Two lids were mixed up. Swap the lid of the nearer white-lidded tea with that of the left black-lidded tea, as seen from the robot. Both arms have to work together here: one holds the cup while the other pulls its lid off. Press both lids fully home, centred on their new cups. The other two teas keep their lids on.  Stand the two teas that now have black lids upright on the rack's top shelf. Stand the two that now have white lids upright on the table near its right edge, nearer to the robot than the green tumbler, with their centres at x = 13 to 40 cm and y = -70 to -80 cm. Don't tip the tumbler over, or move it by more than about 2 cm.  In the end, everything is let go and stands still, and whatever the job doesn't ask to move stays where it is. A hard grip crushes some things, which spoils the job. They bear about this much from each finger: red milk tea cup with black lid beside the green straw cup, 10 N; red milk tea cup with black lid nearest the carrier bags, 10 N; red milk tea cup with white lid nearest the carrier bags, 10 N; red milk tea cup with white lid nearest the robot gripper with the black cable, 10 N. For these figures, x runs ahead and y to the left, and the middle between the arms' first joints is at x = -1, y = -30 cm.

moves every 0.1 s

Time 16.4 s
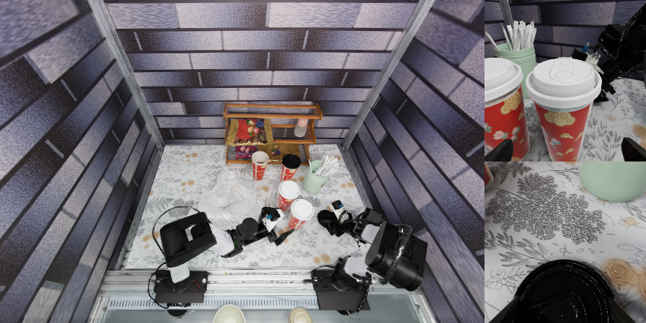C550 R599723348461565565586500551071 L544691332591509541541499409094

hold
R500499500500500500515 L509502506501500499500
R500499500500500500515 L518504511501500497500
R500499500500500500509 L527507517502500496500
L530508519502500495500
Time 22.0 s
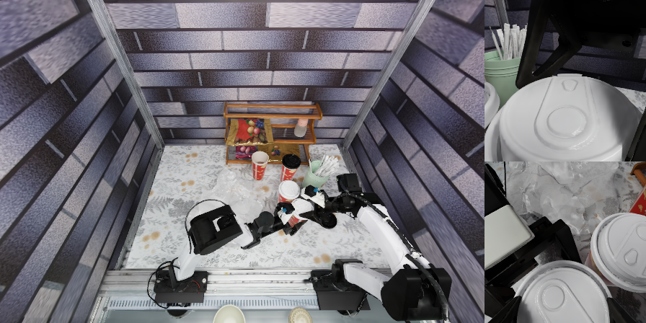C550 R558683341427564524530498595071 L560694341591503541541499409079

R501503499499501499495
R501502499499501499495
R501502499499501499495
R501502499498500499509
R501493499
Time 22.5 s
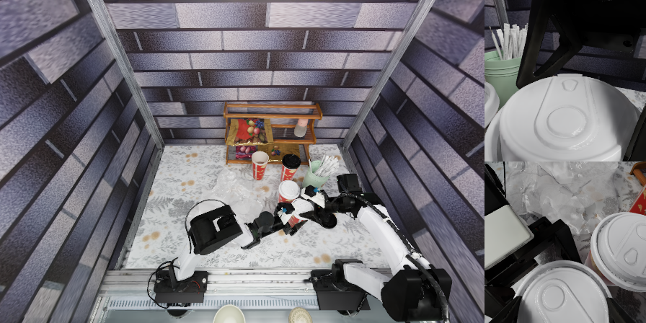C550 R558683341427564525531498595071 L560694341591503541541499409079

R501483499
R501477499
R500472501
R500477503 L499505503
R499482503503500501500 L498509503498499504500
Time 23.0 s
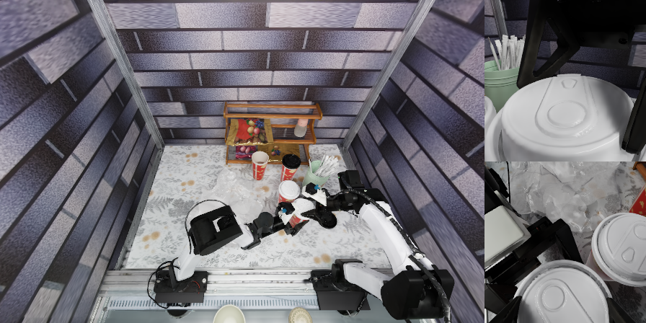C550 R558679340429567522531502595071 L561691340592498539539499408079

R498485504504499502500 L498513504498499505500
R498485504504499502500 L498513504498498505500
R498485504504499502500 L498512504498498505500
R498484504504499503500 L498512504498498505500
R498485504504499503500 L498512504498498505500
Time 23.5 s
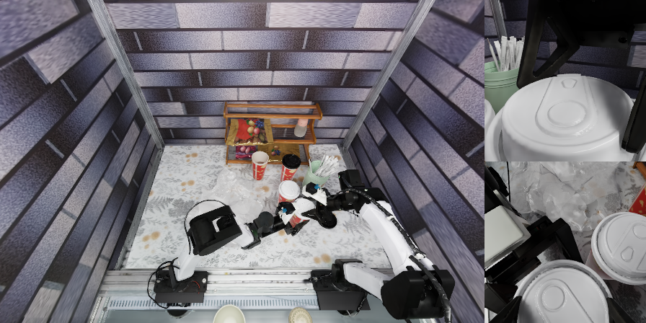C550 R559679340430568522531502595071 L561690340592498539539499408079

R497488504504499503500 L498513504498498504500
R497490503504499503500 L497515503498498505500
R497492502503499503500 L497516503498498505500
R497493502503499503500 L497516503498499505500
R497493502503499503500 L498515503498499505500
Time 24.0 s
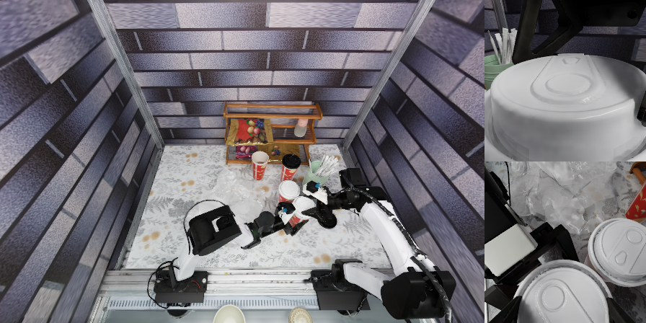C550 R558675341429566524531499595071 L561693341591503541541499409079

R497497500 L499506501
R500508498 L502497497
R502512498496500498500 L502497497
R502512498496501498500 L502497497
R502512498496501498500 L502497498
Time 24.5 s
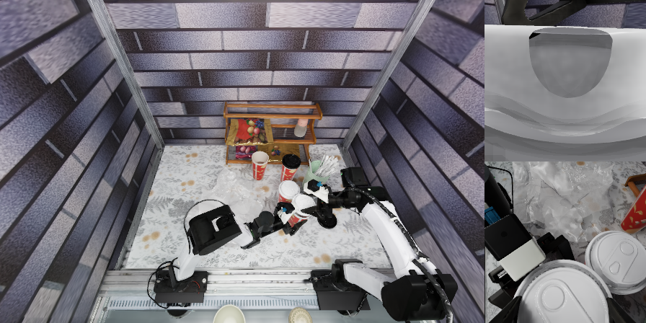C550 R557674341427563524530498595071 L560694341591504541541499409079

R502510498496501498500 L502498498
R502507499498501498500 L502499498
R502504500 L502498498
R502503500 L502498498
R502502500 L502498498
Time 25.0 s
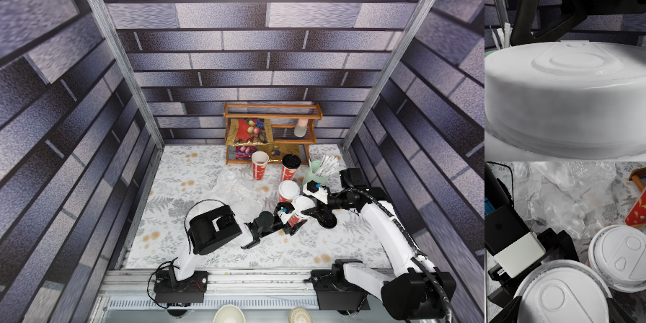C550 R558676340427565523530500595071 L560694341591504541541499409079

R501501500 L502499498
L502499498
L501499499
L501499499
L501499499
L501498499
L501499499
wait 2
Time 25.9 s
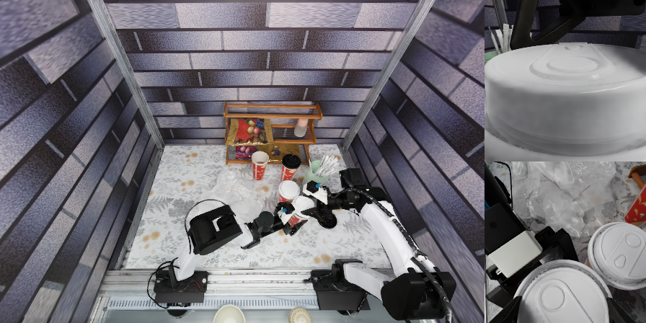C550 R558676341428565524531500595071 L560694341591503541541500409079

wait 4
R507492498
R515483496
R518475499500500500500
R516468502500500500500
R502474514499502501500
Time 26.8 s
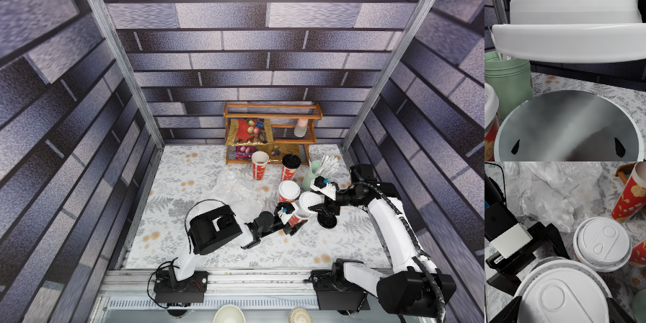C550 R564669343431567528535497594071 L561694341591503541541500409079

R492481524498505501500
R480486543498511501500
R473486561499516500500
R468485575500522499500
R466484582501526499500
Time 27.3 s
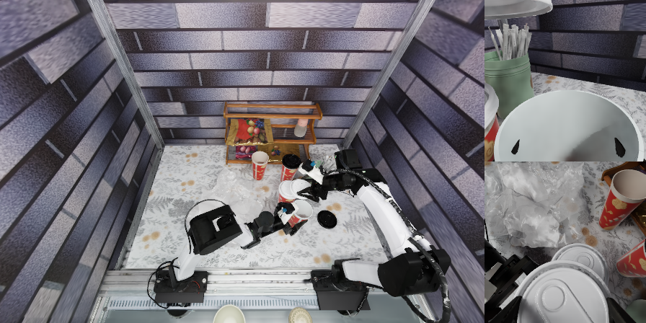C550 R554667358434569531545502589071 L561694341591503541541500409079

R463487583502528499500
R461490583503529500500
R463495578504528500500
R465499574505527501500
R471500563505524501500
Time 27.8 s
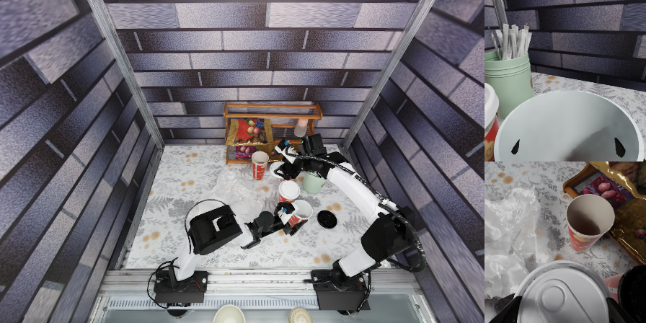C550 R538669383447572545567503574071 L561694341591503541541500409079

R474499556506521502500
R481496544506517502500
R485494537507513502500
R491491526507509502500
R494489520506506502500
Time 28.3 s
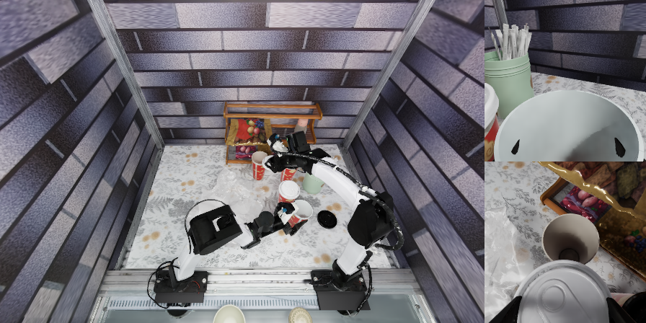C550 R532673394455571554578502562071 L561694341591503541541500409079

R495488515506503501500
R495489513505502501500
R495490512505501501500
R494492511505501501500
R495493509504500501500
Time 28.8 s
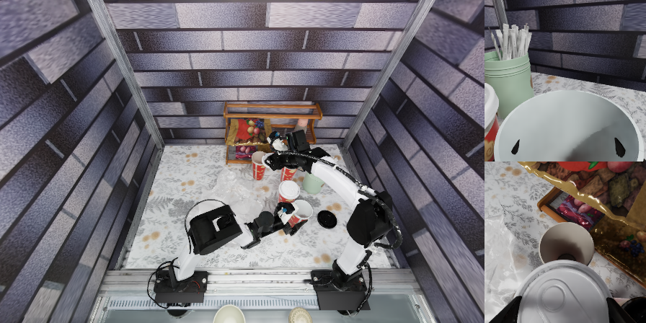C550 R531671396455569557579501561071 L561694341591503541541500409079

R497495506
R499497504
R500499502
hold
hold
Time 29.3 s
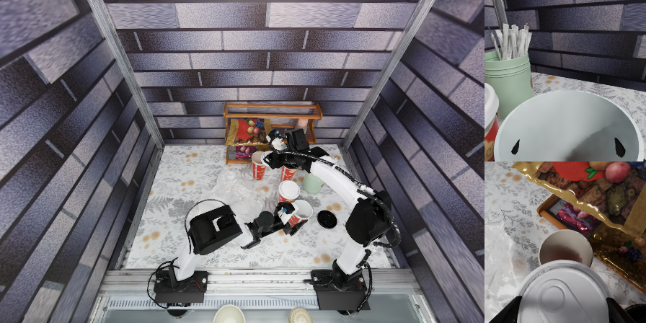C550 R530670397455568558579501561071 L561694341591503541541500409079

hold
R494504508501500500500
R487506517502500501500
R480510526504500502500
R476511530505500502500
R476509529505500503500
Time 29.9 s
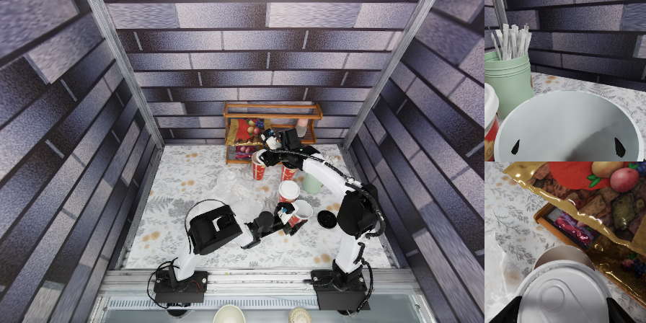C550 R525674405454566559579500562071 L561694341591503541541500409079

R478505528505500503500
R485504519503501502500
R490505512
R495508504499501500500
R498510500498501499500
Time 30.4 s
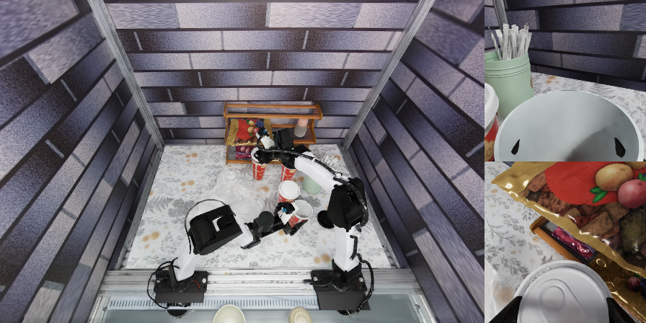C550 R520678412454564561579499561071 L561694341591503541541500409079

R499512499496501499500
R500514497495501498500
R501517495494500498500
R502521493493500497500
R503522492493500497500
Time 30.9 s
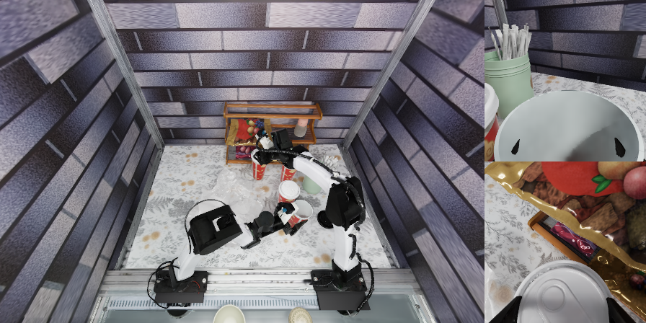C550 R520681412455566560579499561071 L561694341591503541541500409079

R503524491492500496500
R503523491492500496500
R503523491492500496500
R503522491492501496500
R504522491492500496500
R504522491493500496500
R504522492493501497500
R504521492493501497500
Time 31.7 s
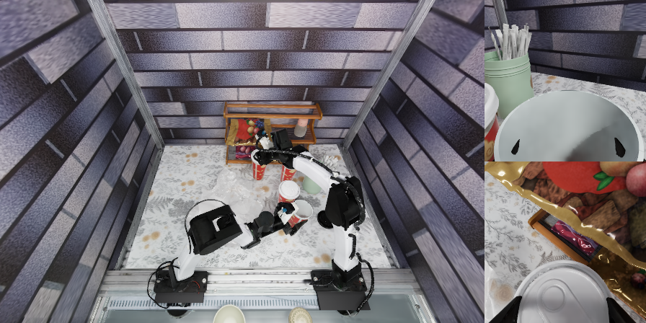C550 R520681412455567559579500561071 L561694341591503541541500409079

R504520492494501497500
R504519494494500497500
R503519494495500497500
R503518494495500497500
R504518494495500497500
R503513496496500498500
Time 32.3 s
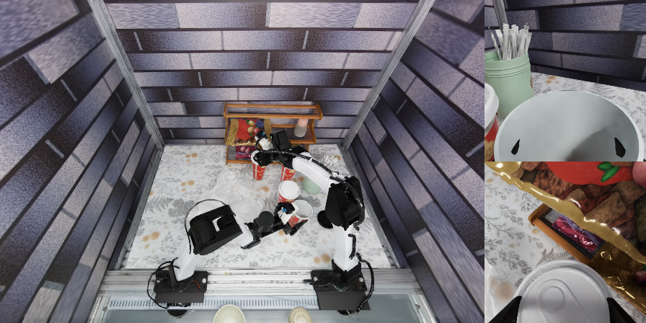C550 R520683411455568558579500561071 L561694341591503541541500409079

R503511496496500498500
R503511496496500498500
R503511496496500498500
R503511496497500498500
R503511496496500498500
R503511496496500498500
R503511496496500498500
R503511496496500498500
R503511496496500498500
R503511496496500498500
R502503498499500499515
R501496500501500501515
R500494501501500501509
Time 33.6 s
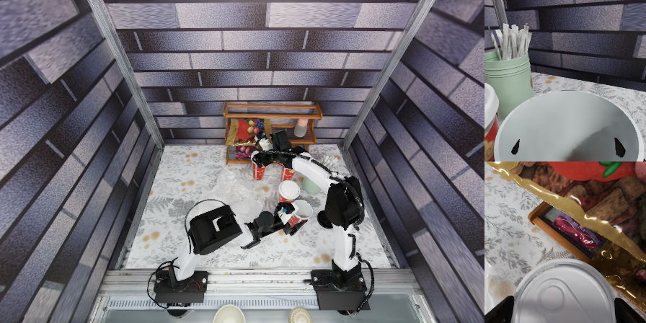C550 R520684411456569558579500561085 L561694341591503541541500409079

R500494501
R500484501
R500474501502500502500
R501463500505500503500
R502453499508500505500
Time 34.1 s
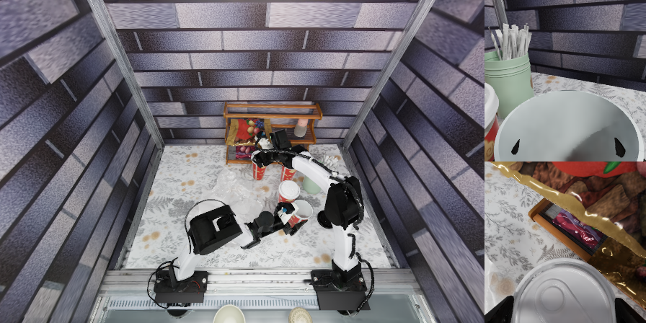C550 R520684410456570556579500561085 L561694341591503541541500409079

R503449498510500507500
R504445497512500509500
R503446498512500509500
R500447501513500509500
R497448506513500508500
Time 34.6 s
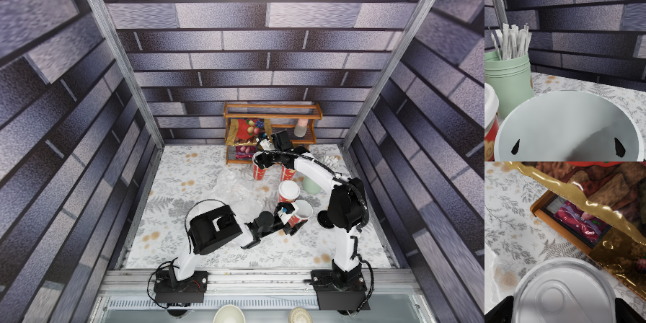C550 R522683407457571555579501561085 L561694341591503541541500409079

R498448507513500508500
R498448507513500508500
R498448507513500509500
R497449506513499508500
R497451506513499508500
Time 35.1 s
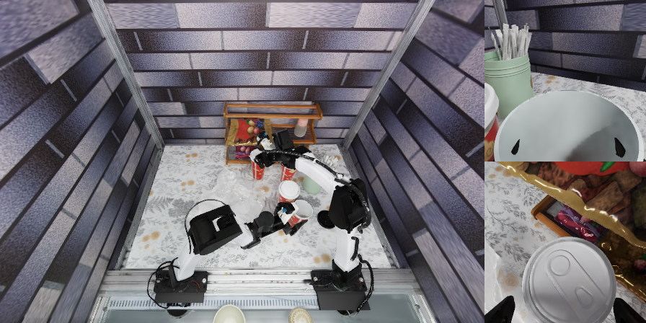C550 R522679407456569557580501560085 L561694341591503541541500409079

R496458507511499507500
R496471508509499505500
R497486507505499503500
R497495505
R498498504
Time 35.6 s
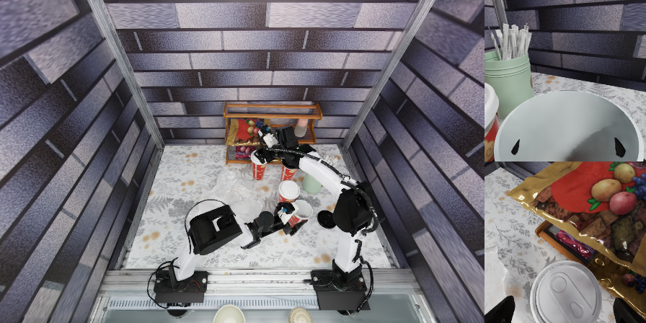C550 R521671408452562562579500561085 L561694341591503541541500409079

R498499503
R499501502
R500504501
R500507500
R500507500
R500507500
R500507500
R500507500
R500507500
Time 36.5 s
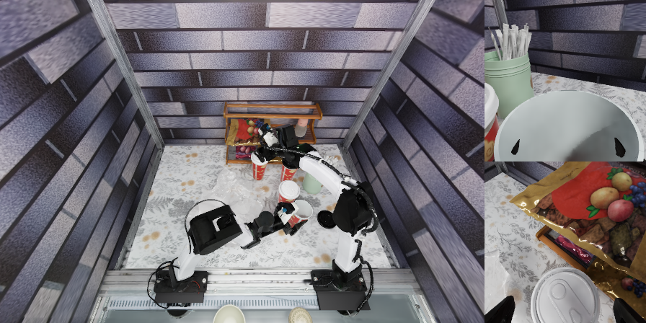C550 R521669409451560563579500561085 L561694341591503541541500409079

R500506500
R500504500
R501503499
R501501499
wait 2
R508496490
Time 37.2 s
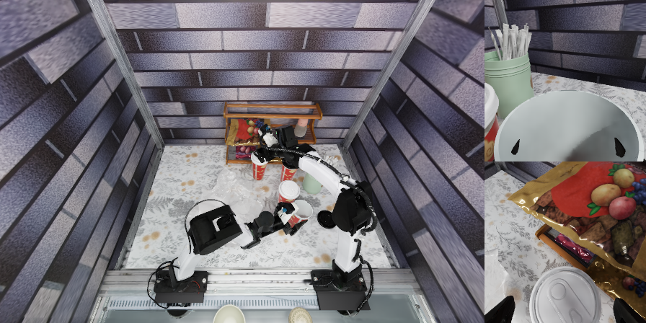C550 R521670409451561563579500561085 L561694341591503541541500409079

R514491481
R529487463499501499500
R540474449
R548465438503502501500
R551464435504502502500
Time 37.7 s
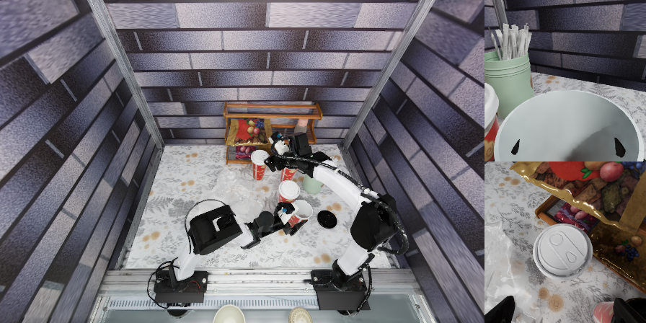C550 R534668393455564562581500559085 L561694341591503541541500409079

R552474435502501501500
R554486436499501500500
R556495439
R558500439497501499500
R560506441497500499500
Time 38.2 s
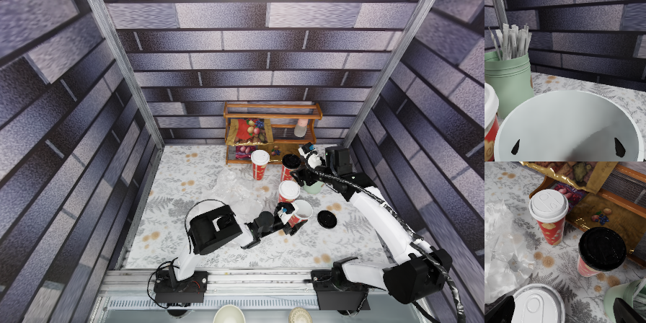C550 R559661371458562567584499554085 L561694341591503541541500409079

R560510442496499499500
R558523448496498499500
R554535453495496499500
R546551459495494500500
R539559466497492501500
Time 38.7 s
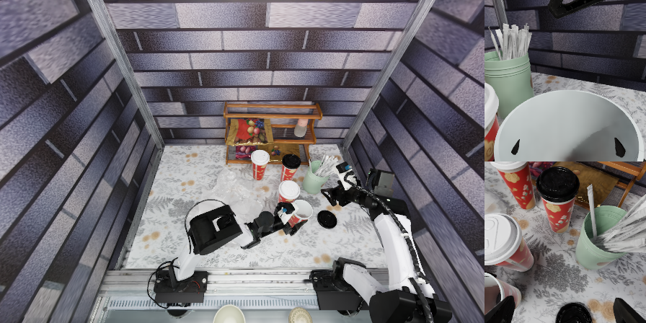C550 R589672355467566568589499545085 L561694341591503541541500409079

R527565471499491502500
R519566475501490501500
R512564481504491501500
R510561486506492500500
R508551491507494499500
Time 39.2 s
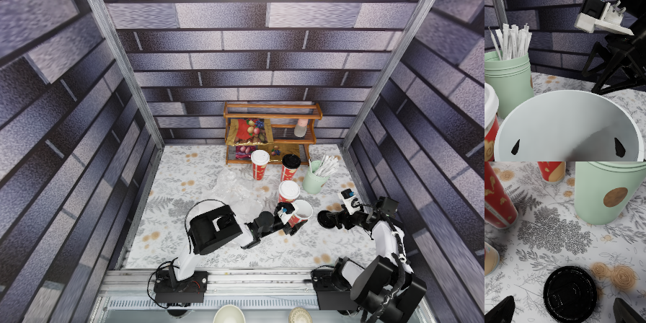C550 R600702345464569562589505546085 L561694341591503541541500409079

R507542495507494498500
R504528499508495497500
R502520500507496498500
R499508501507496499500
R497501501505497500500
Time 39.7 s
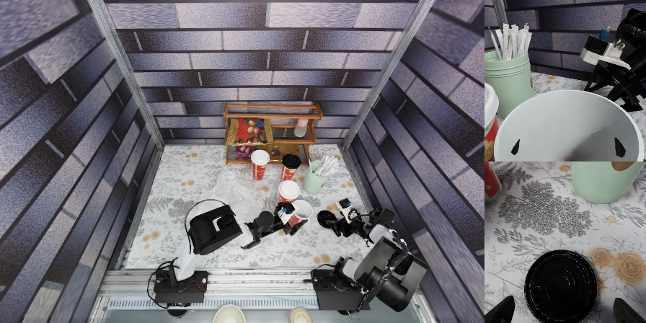C550 R603714344465568564587499549085 L561694341591503541541500409079

R495498500504497502500
R492499498502498503500
R491499497501498504500
R491500497501499504500
R492500497500499503500
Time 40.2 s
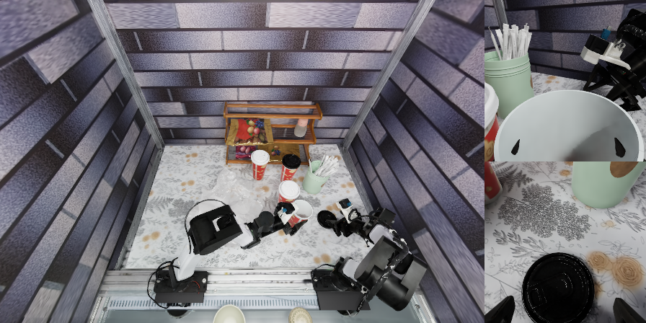C550 R603714344463566565587498550085 L561694341591503541541500409079

R494500497
R497498499
hold
hold
hold
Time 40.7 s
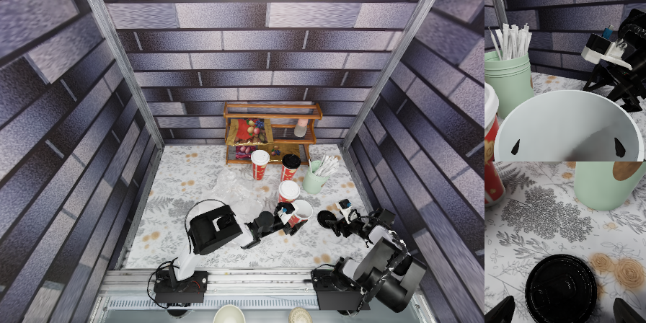C550 R602713344463565566586498550085 L561694341591503541541500409079

hold
hold
hold
hold
R496507506
R492514511
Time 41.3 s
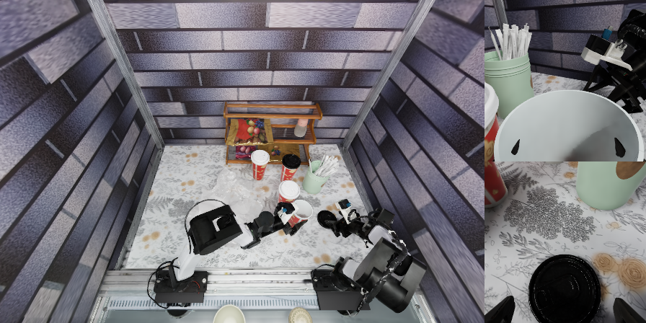C550 R600714344461565565586500551085 L561694341591503541541500409079

R492518512
R499518512
R507515512502503497500
R509514510502503496500
R508514508502502496500
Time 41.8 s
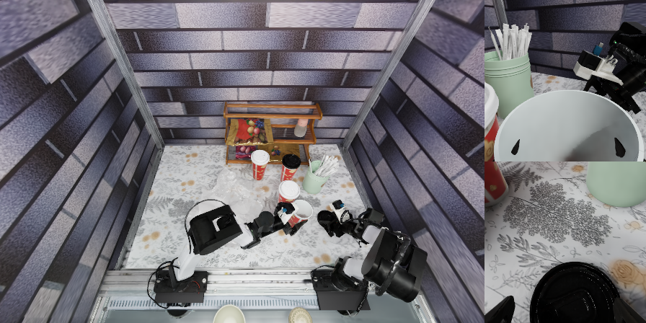C550 R597720346459565564586504551085 L561694341591503541541500409079

R507513506502502495500
R507509505501501495500
R506507504501501496500
R506504504501501496495
R506504504500501496495
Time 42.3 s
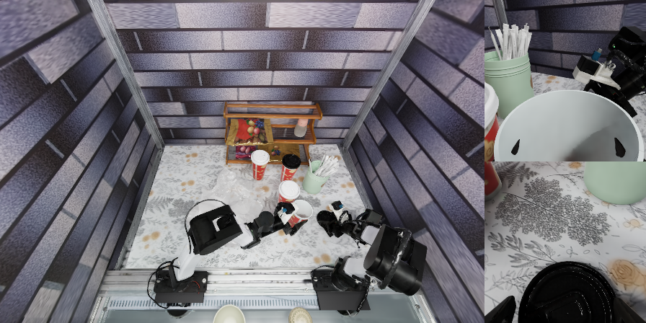C550 R598722347460564565586502551083 L561694341591503541541500409079

R505503502500501497495
R505504502499501497495
R504503502500501497495
R503502501500501498495
R502501501500500499495
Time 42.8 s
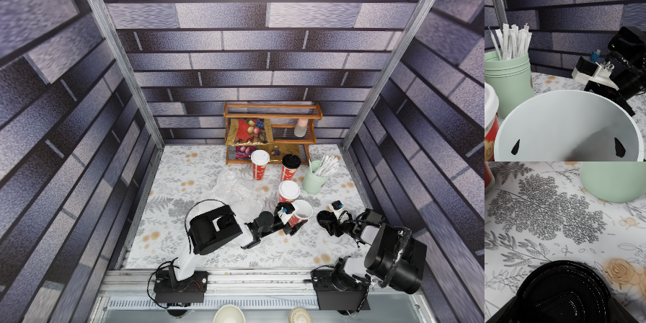C550 R599723348462565566586500550074 L561694341591503541541500409079

R501501500500500500495
R500501500500500500495
R500500500500500500495
R500500500500500500495
R500500499500500500495
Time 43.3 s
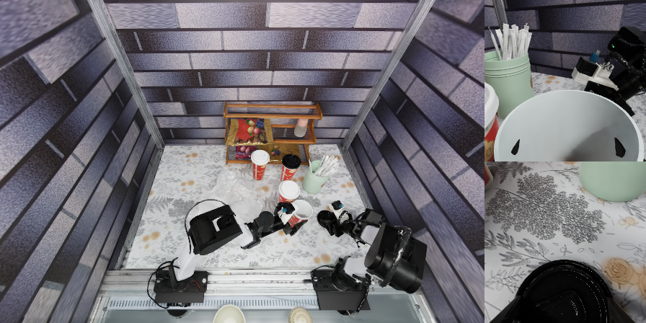C550 R599723348462565566587499550070 L561694341591503541541500409079

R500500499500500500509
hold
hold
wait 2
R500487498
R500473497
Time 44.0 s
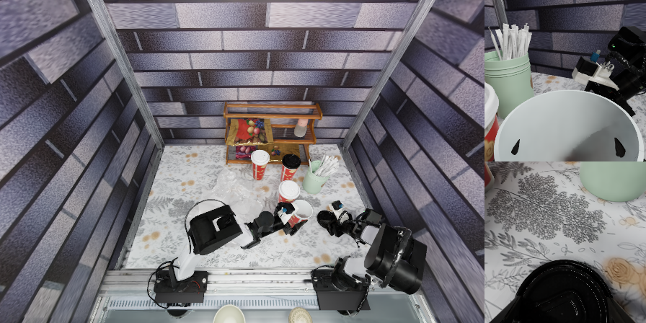C550 R599722347462566565586500550070 L561694341591503541541500409079

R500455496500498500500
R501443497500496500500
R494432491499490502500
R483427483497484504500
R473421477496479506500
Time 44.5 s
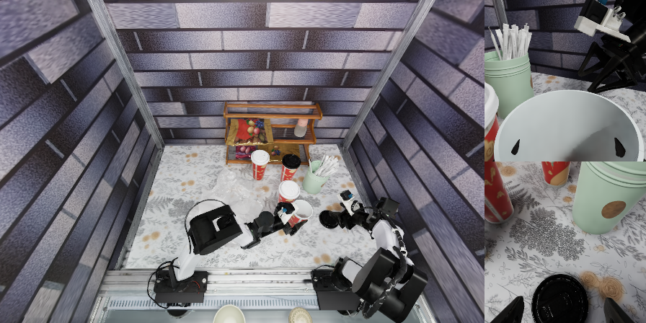C550 R601697348461565565582493557070 L561694341591503541541500409079

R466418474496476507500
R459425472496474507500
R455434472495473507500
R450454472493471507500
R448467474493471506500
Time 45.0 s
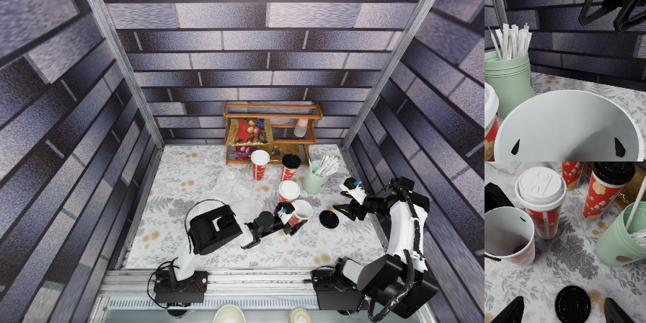C550 R589672343443567548560493580070 L561694341591503541541500409079

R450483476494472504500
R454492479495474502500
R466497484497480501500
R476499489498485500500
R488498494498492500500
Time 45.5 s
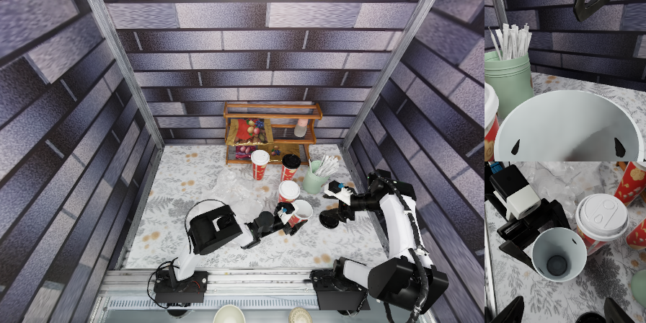C550 R574670337431568526533498594070 L561694341591503541541500409079

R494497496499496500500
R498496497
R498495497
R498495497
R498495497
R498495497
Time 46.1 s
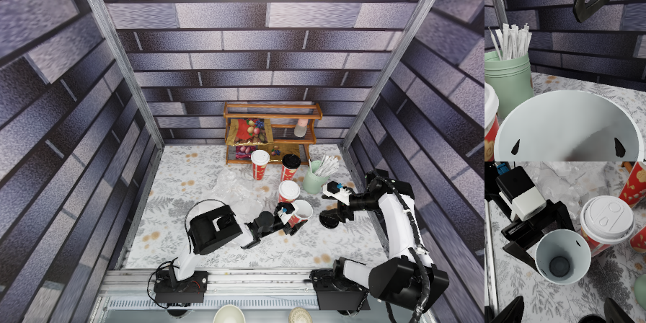C550 R573670336431568524532499595070 L561694341591503541541500409079

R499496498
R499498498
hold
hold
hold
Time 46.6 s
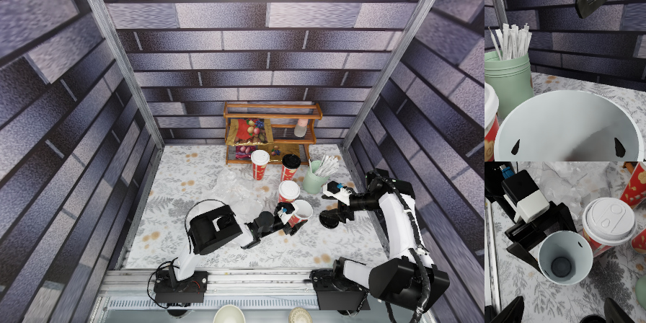C550 R573670336431568523531499595070 L561694341591503541541500409079

hold
R507510502500504500517
R514520504500509500517
R527539507500518501509
R537553510501525501500
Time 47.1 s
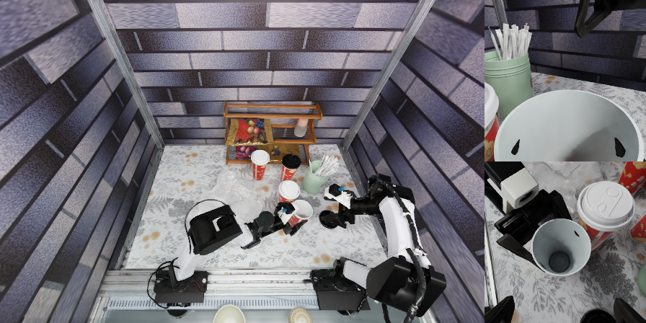C550 R578677336433568529541501591086 L561694341591503541541500409079

R545562515503530501500
R548564519504532500500
R549562521506531499500
R549558522507531498500
R544549522507527498500
